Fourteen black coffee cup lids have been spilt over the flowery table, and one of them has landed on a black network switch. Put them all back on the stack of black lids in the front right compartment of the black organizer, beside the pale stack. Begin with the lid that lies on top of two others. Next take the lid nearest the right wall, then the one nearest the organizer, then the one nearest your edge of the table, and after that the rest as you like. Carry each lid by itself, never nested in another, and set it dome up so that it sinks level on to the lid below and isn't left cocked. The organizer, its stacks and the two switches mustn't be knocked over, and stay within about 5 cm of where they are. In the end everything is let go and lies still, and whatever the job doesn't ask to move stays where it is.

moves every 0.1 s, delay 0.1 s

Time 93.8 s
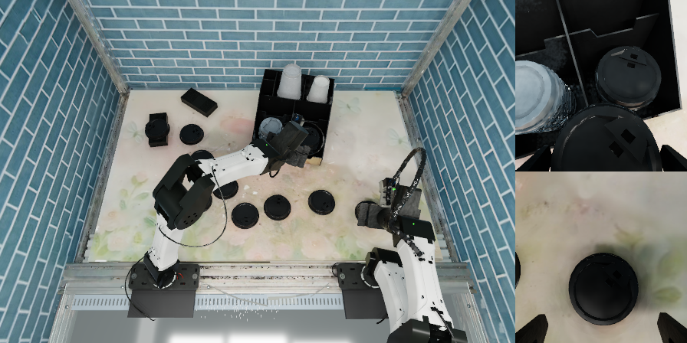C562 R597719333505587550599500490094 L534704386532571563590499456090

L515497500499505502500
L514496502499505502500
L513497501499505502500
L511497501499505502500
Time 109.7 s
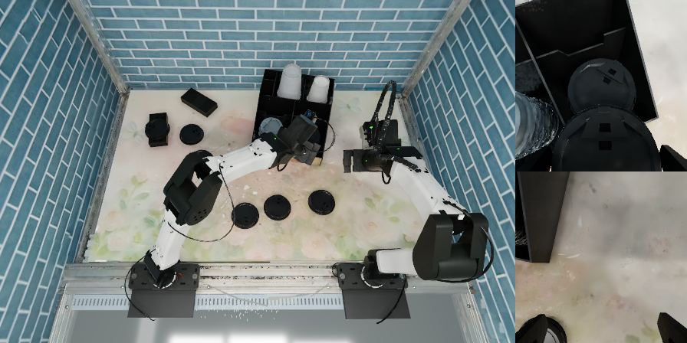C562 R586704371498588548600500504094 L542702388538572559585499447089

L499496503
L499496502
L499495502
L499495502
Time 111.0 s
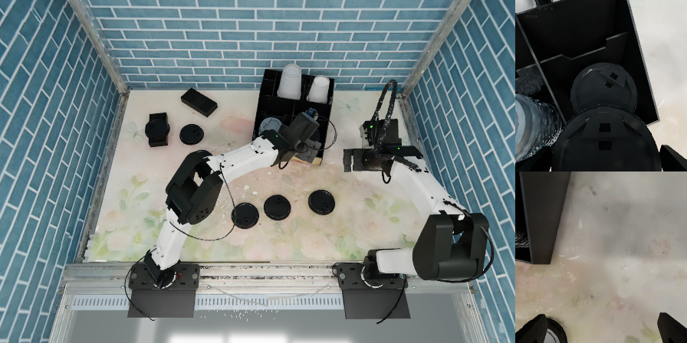C562 R586704371498588548600500504094 L542701389536573559585501448089

L511511524497501503500
L513509529499501501500
L510504529500500499500
L508502529501500497500
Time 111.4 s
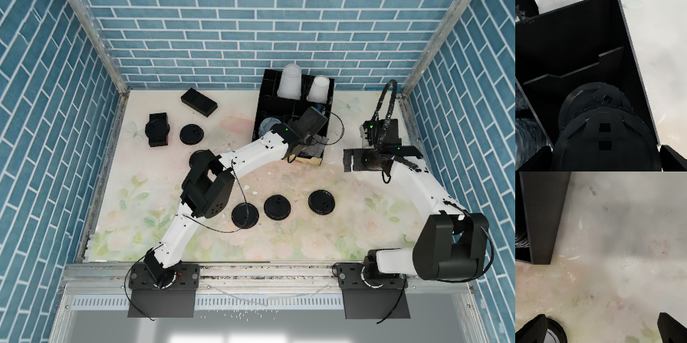C562 R586704372498588548600500504094 L549703397535573559585501448089

L506505525502500497500
L501512514500501499500
L497517506498501501500
L496512503
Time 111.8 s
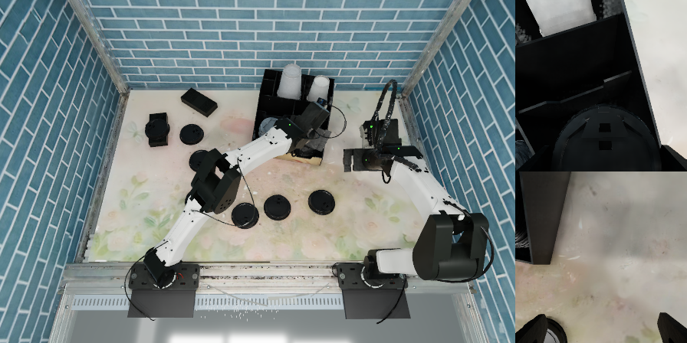C562 R586704372498588548600500504094 L551705401535572560586501449089

L496506503
L496506503
L496506503
L496506503
L496506503
L496506503499501500514
L497505502499501500506
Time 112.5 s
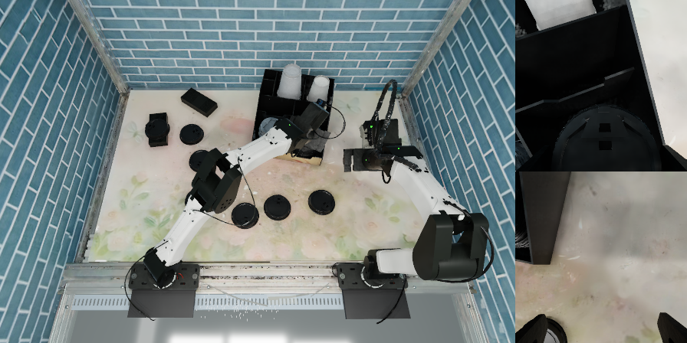C562 R586704372498588548600500504094 L550707402535572559586500449090

L499502501
hold
hold
hold
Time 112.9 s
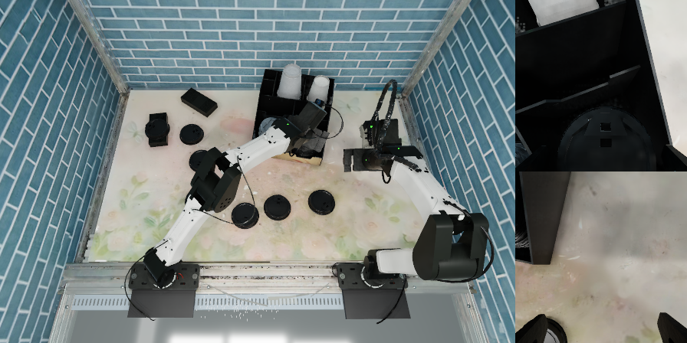C562 R586704372498588548600500504094 L550707402536573559585500448094

L501494500
L502487501
L501479501
L501472501
L495463500502500498500
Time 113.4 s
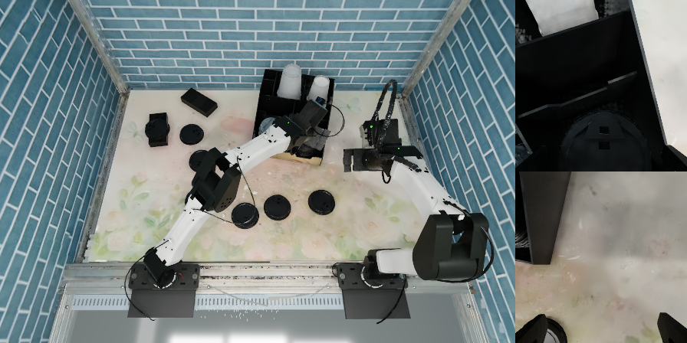C562 R586704372498588548600500504094 L550704403536572559585500448094

L489459501504499497500
L483455500505499496500
L484452501505499495500
R501500500501502500500 L478441502507498493500
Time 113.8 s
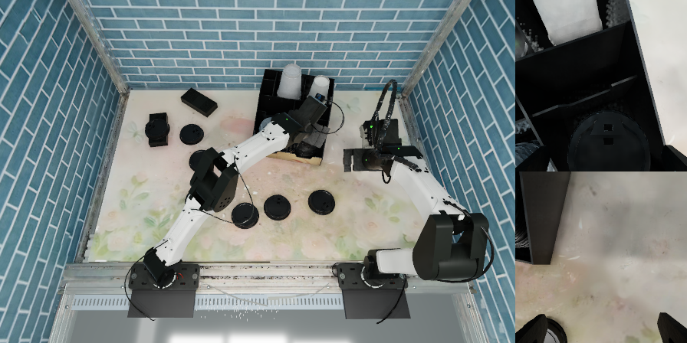C562 R586704372498588548600500504094 L548701403536572559585500448094

R503499501501503500500 L472438501508498492500
R503499501501504500500 L471446498507498494500
R489498498502501501500 L466454500506497495500
R475497495503498501500 L463463502506497495500
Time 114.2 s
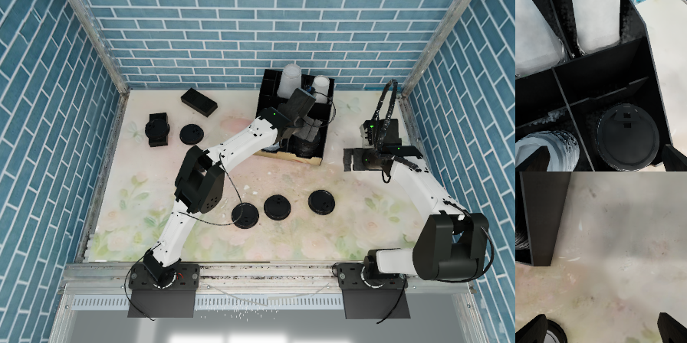C562 R586704372498587549600500503094 L540692403536570562587499450094

R465496493503495501500 L458473500504497496500
R462502490502495500500 L457476502504497497500
R464509488500495500500 L459474503505497496500
R464515486498495499500 L461474502506497496500
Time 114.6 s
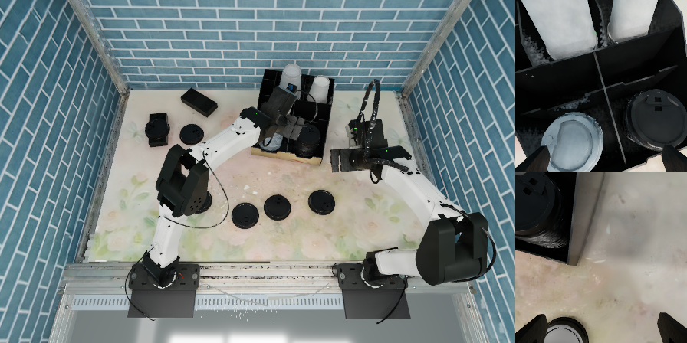C562 R572703371492586551599501514094 L524692404533571563589499454094

R478514489497498499500 L474473500506499496500
R477513490498498499500 L474474501506499496500
R474514490498497499500 L471476502506499496500
R466514488498495499500 L462481501504498497500
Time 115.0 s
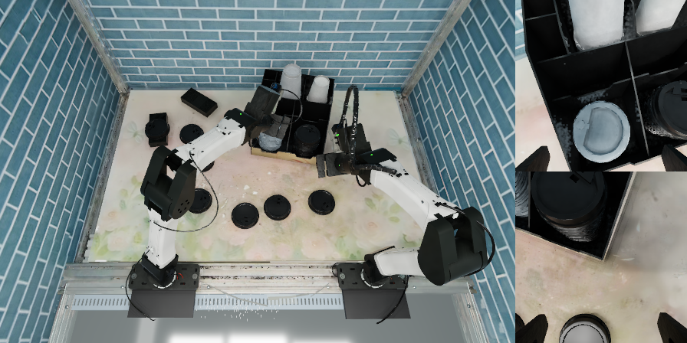C562 R563704369489586550598501520094 L515692404532570564590499456094

R461514487498494499500 L457481502505497497500
R462513488498494499500 L458480503505497497500
R463510490499494499500 L461480502505498497500
R462507493500494499500 L462481502506498497500
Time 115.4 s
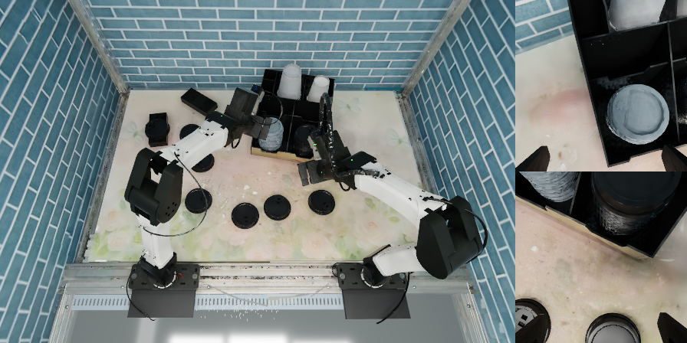C562 R547709364483587546595501532094 L499695404528571564592499461094

R460504494501494500500 L461483502506498498500
R460503495502494500500 L461484501505498498500
R461504493501494500500 L462483503506498498500
R461505493501494499500 L461484502506498498500
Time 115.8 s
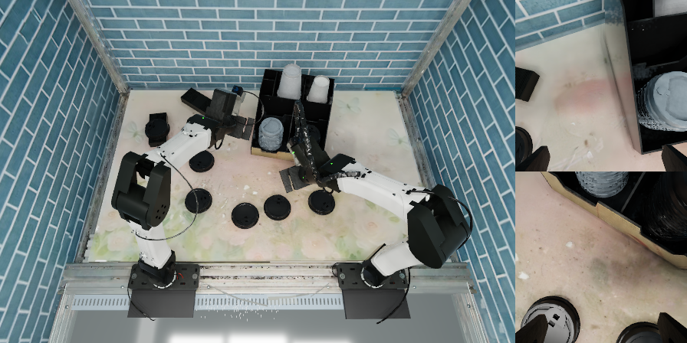C562 R535710361479587544591501541094 L487696405525571565593499464094

R461505493501494499500 L462485502506498498500
R460506493501494499500 L462485502505498499500
R461506493501494499500 L462485503506499499500
R462506493500494499500 L463486502506499499500
